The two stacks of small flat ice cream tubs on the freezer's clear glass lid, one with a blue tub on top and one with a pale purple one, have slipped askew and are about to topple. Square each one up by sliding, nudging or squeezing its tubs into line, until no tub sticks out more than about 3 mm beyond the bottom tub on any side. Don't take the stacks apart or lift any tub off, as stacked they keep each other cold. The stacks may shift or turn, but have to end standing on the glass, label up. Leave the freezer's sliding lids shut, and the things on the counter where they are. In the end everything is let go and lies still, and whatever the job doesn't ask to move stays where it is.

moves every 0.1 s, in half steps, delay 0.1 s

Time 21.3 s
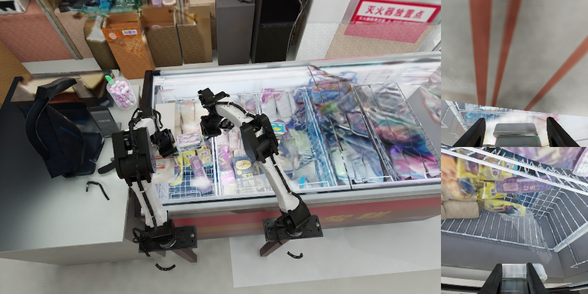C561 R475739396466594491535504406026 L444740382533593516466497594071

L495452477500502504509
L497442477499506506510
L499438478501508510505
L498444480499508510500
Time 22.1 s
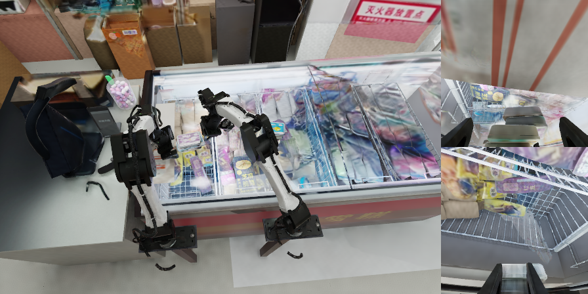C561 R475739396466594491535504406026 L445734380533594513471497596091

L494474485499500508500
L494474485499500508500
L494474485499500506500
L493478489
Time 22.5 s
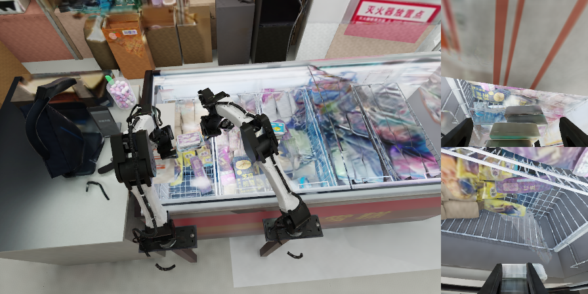C561 R475739396466594491535504406026 L445733379532594512472497596091

L495486491
L497496494
hold
hold
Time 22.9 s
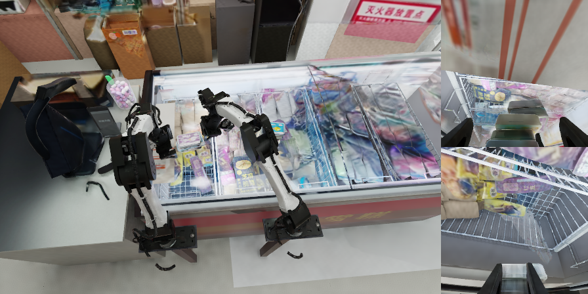C561 R475739396466594491535504406026 L444730378530595512472497596091

hold
hold
L509500505500500504500
L519500508499498508500
L537500514497498512500
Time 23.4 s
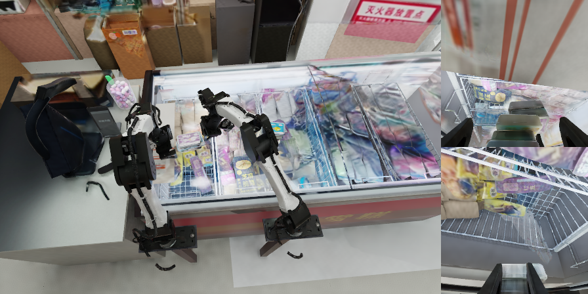C561 R475739396466594491535504406026 L444731378530595512472497596091

L546500519496496516500
L548498524496492518500
L544502521494490517500
L538508516492488515500
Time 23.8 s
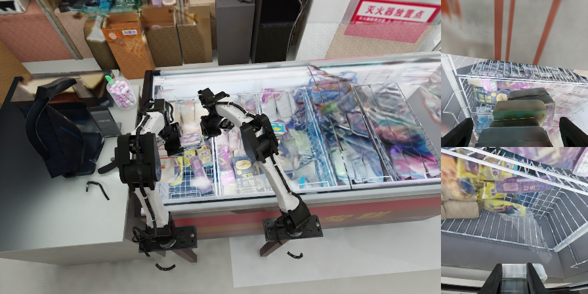C561 R475739396466594491535504406026 L453729380522597511477495597091

L537516514490488515500
L529524511488486515500
L523530509486488513500
L509534509487486511500
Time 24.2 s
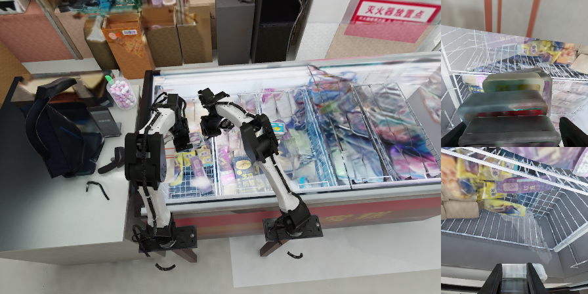C561 R475739396466594491535504406026 L459727383517598512477492597091

L499532512489486509500
L494532515489486509500
L496532518489488507500
L498532520489488507500
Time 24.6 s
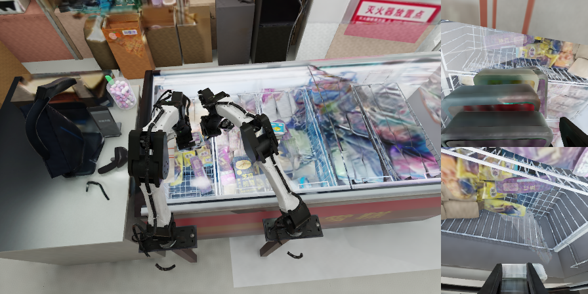C561 R475739396466594491535504406026 L460727385512599511474493596091

L498532520491488505500
L498532518491488505500
L498532516493488505500
L499538512494488503500
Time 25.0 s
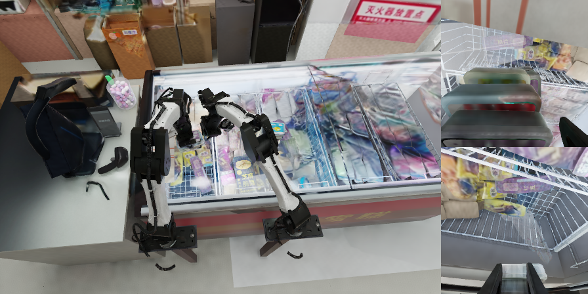C561 R475739396466594491535504406026 L460727388510599509471494596091

L499540508494488503500
L501546506494490503500
L501550508496490502500
L503550508496492502500
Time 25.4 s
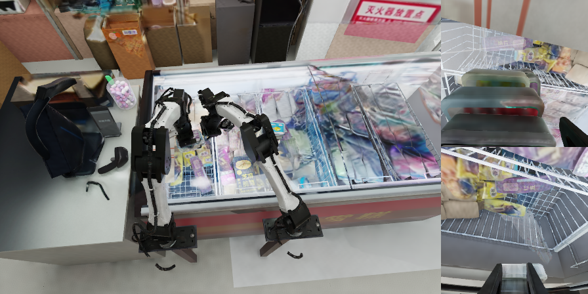C561 R475739396466594491535504406026 L460728388509599508469495595091

L503550508496492502500
L503550506496492502500
L503548506496492502500
L501546506496494502500
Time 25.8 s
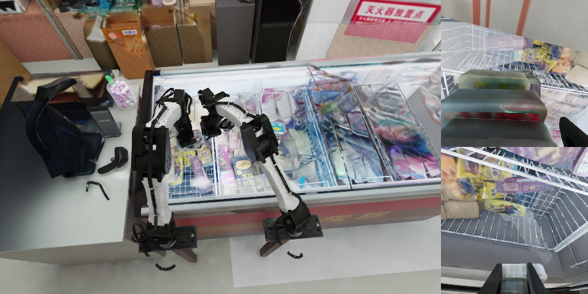C561 R475739396466594491535504406026 L460729388509599508468495595091

L502546504496494502500
L502546504496494502500
L502540502496494502500
L500532502
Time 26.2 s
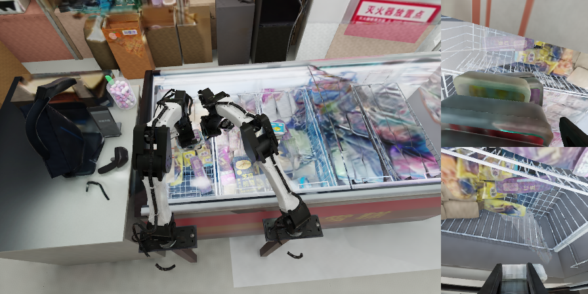C561 R475739396466594491535504406026 L460731388509599507467496594091

L500530502
L498528504
L495522506
L495518509
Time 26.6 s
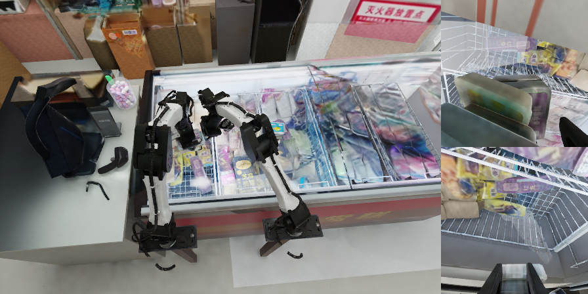C561 R475739396466594491535504406026 L461733387509599505465498594091

L495516509
L495516509
L495516509
L495516509
L495516509
L495516509
L495516509
L495516509
L495516509
L495512509
L495508507
L495504507
L495498507
L495494506
L495492506
L495488507
L495484507
L495480507
L495476509
L495474509
L495472509
L495472509
L495470509
L495470509
L495472509
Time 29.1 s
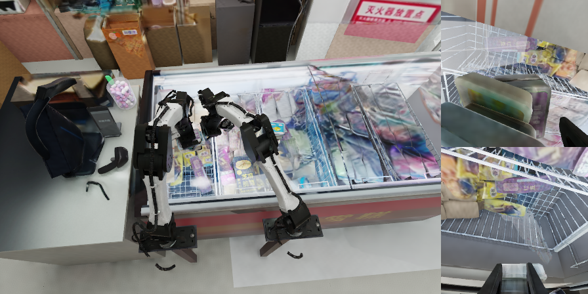C561 R475739396466594491535504406026 L461732388509599505465498594091

L495474507
L495474507
L496478504
L496486498
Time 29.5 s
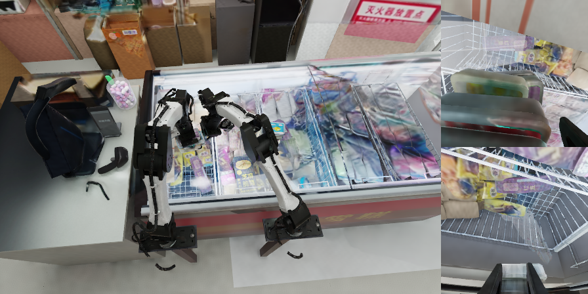C561 R475739396466594491535504406026 L461731389509599507465497594091

L499492492
L501492492
L501492492
L500492496
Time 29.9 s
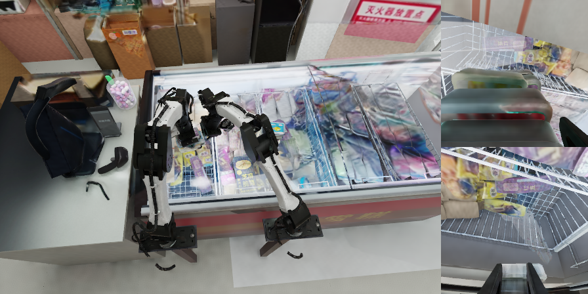C561 R475739396466594491535504406026 L460730389508599507465497594091

L500492498
L502492500
L502492502
L502492502
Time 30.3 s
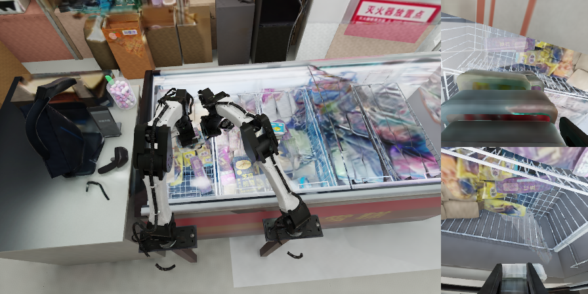C561 R475739396466594491535504406026 L460730388508600506465498594091

L502492502
L502492502
L502492502
L502494502
L502496502
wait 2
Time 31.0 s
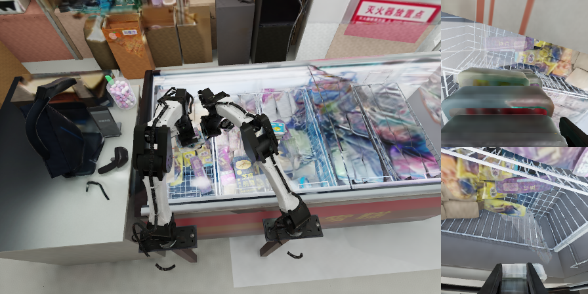C561 R475739396466594491535504406026 L460729389508599506465497594091

hold
L504500496
L505500491
L508498483
L509502475
L509510471
L511516471
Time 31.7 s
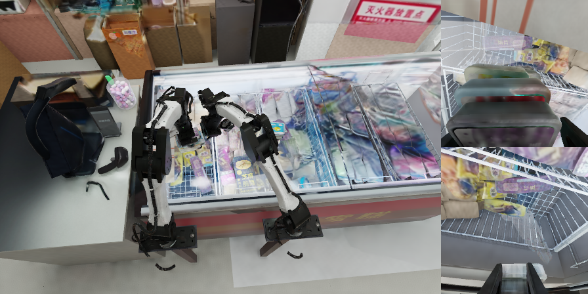C561 R475739396466594491535504406026 L460727388508599508465495593091

L510522481
L507524489
L507528495
L506534497
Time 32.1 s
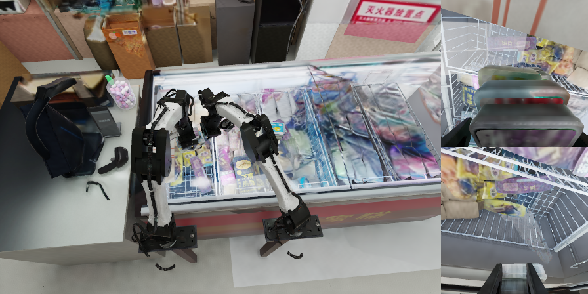C561 R475739396466594491535504406026 L461727385508599507465496594091

L504538496
L504540496
L504538502
L504536504
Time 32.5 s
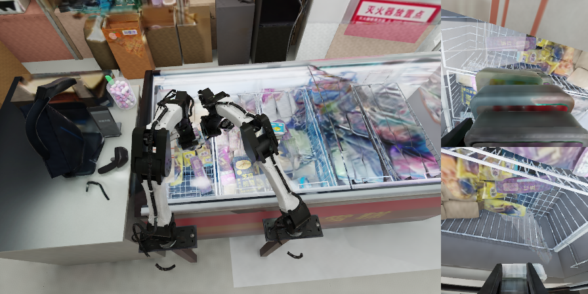C561 R475739396466594491535504406026 L461729385508599508465496593091

L501536508
L499538510
L498542514
L498544516
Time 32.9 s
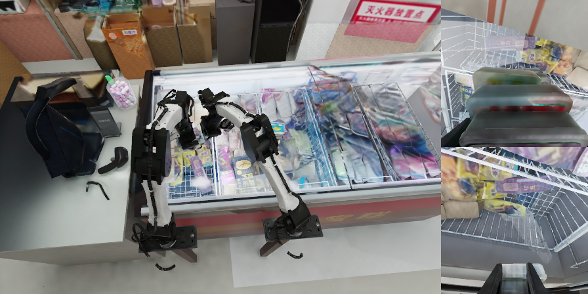C561 R475739396466594491535504406026 L461729386508599508465495593091

L498546518
L498548518
L498546516
L496544514
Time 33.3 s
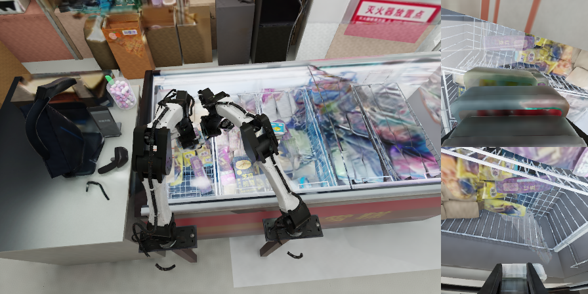C561 R475739396466594491535504406026 L461730387508599508465495593091

L497542512
L497540510
L497540510
L495540507
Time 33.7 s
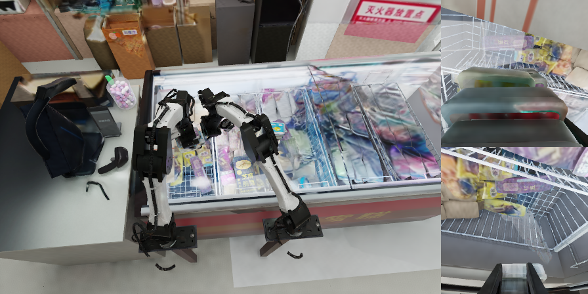C561 R475739396466594491535504406026 L461730388508599508465495593091

L495540507
L495538507
L495530506
L493518509
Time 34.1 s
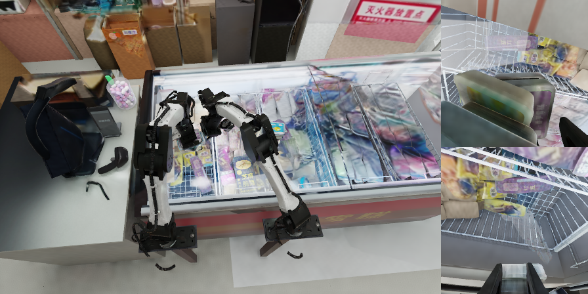C561 R475739396466594491535504406026 L462733387509599505465498594091

L493518509
L493518509
L493518509
L493516509
L493516509
L493516509
L493516509
L493516509
L493516509
L493512507
L495508507
L495502506
L495496506
L495492506
L496488504
L496484504
L495480506
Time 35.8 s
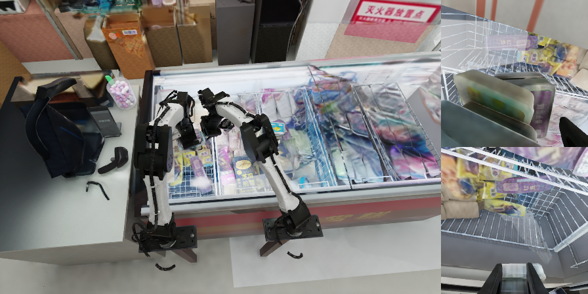C561 R475739396466594491535504406026 L462733388510599505465498594091

L496476504
L494474501
L494476495
L493476493
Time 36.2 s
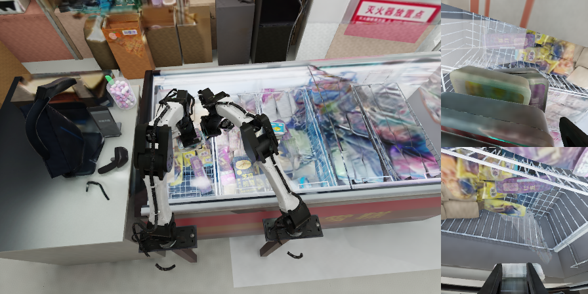C561 R475739396466594491535504406026 L462731389510599507465497594091

L493478489
L493478487
L496480481496502504500
L499480474492502503500
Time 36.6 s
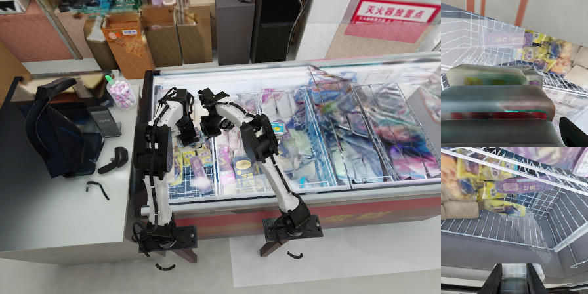C561 R475739396466594491535504406026 L462730390510599508465496593091

L502480466490502501500
L505480458486502500500
L505480456484502498500
L507480455484502498500
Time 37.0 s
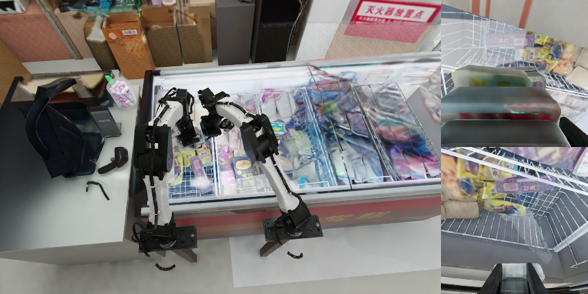C561 R475739396466594491535504406026 L461730389510599506465498593091

L509478461488502499500
L508478467490502499500
L507478471492502499500
L507478473492502499500
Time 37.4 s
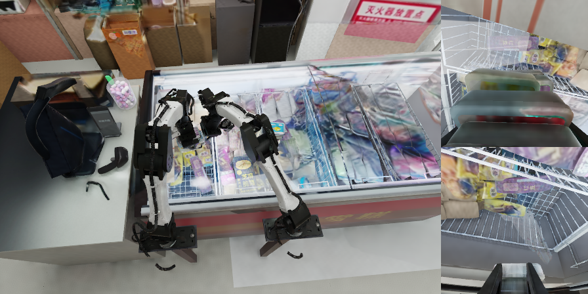C561 R475739396466594491535504406026 L461730387509600504465500594091

L507478473492502497500
L507478473492502497500
L507478477494502497500
L506478485
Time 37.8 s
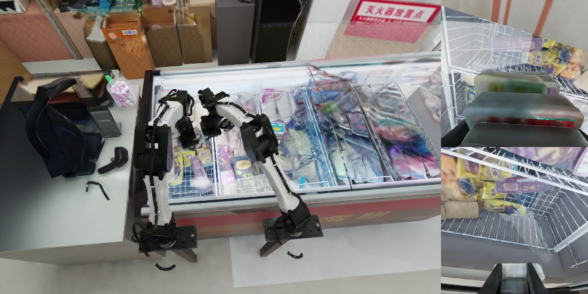C561 R475739396466594491535504406026 L461730385510600500465503593091

L503480492
L502482498
L502490502
hold
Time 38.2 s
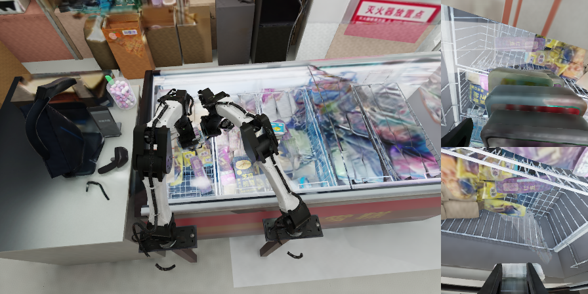C561 R475739396466594491535504406026 L462728384510599499465504593091

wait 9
L500506502
L500510502502500502500
L500518502
L500524504506500503500
L500532502506500503500
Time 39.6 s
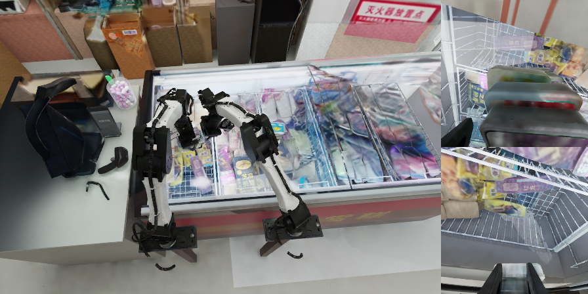C561 R475739396466594491535504406026 L462727384511599501465503594091

L500538498
L500532498504500502500
L500528500506500503500
L498524498
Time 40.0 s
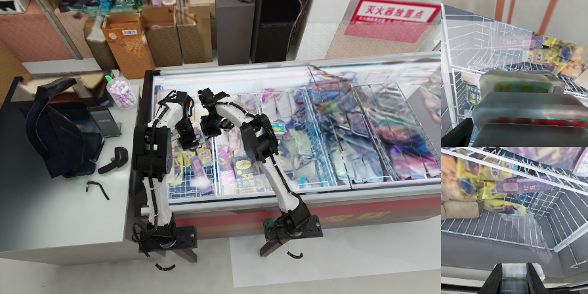C561 R475739396466594491535504406026 L462731385511599503465501594091

L498518498
L498512498
L498510496
L499510494
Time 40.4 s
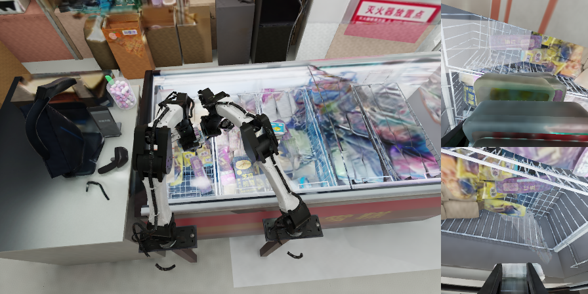C561 R475739396466594491535504406026 L462732385511599504465500594091

L497512494
L497508494
L496502500
L496498502
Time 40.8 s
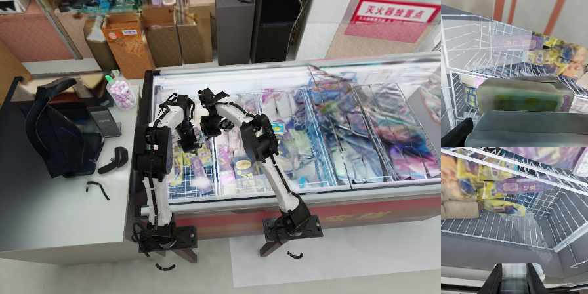C561 R475739396466594491535504406026 L462734384511599503466501594091

L498496502
L498496502
hold
hold
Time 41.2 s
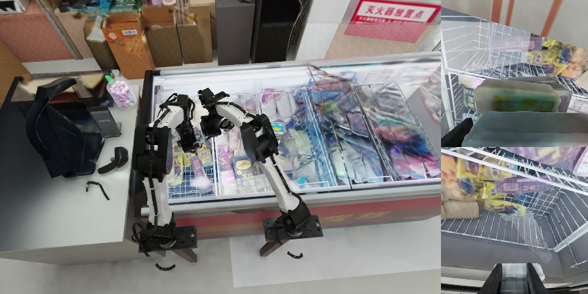C561 R475739396466594491535504406026 L462734384510599504466499594091

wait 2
L500500502
L498500504502498502500
L497500508504498502488
L495500511506498503488
L496500516506498503490
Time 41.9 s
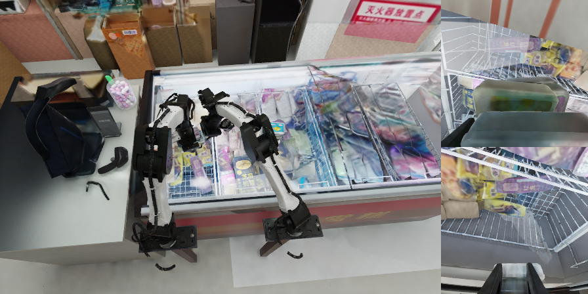C561 R475739396466594491535504406026 L461733385509599505466498594083

L494500517508498503500
L494500519508500503495
L491500523510498503500
L491500525512498503494
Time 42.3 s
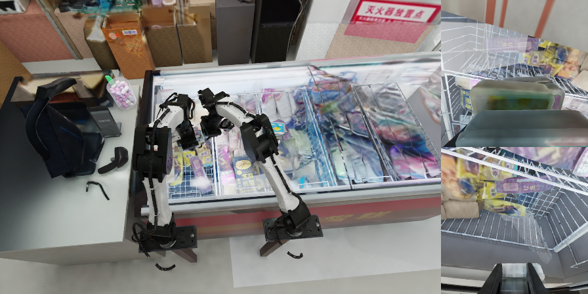C561 R475739396466594491535504406026 L461733385508599506466497594075

L491500525512498503500
L491500523510498503492
L492502519508500503494
L492502517506500503492
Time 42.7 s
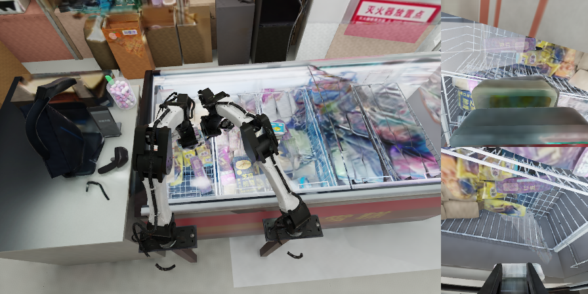C561 R475739396466594491535504406026 L461733386507599508466495594066

L494502515506500503495
L494502515506500503500
L494502515
L494502513506500503505
